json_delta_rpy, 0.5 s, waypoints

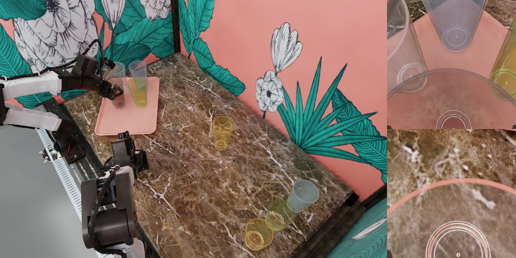R 156 47 46, 26 63 -73, 92 -39 -1, 91. L 275 377 112, 69 20 -70, 26 -97 -2, 90. Camera 39 -508 873, 38 50 -78, 79 -61 0

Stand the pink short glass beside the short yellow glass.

{"right": {"position": {"x": 4.1, "y": 4.6, "z": 5.6}, "rotation": {"roll": 1.7, "pitch": -0.9, "yaw": -0.7}, "grip": 0.68}, "left": {"position": {"x": -21.1, "y": -5.7, "z": 15.6}, "rotation": {"roll": -0.6, "pitch": 1.7, "yaw": 0.0}, "grip": 1.00}}
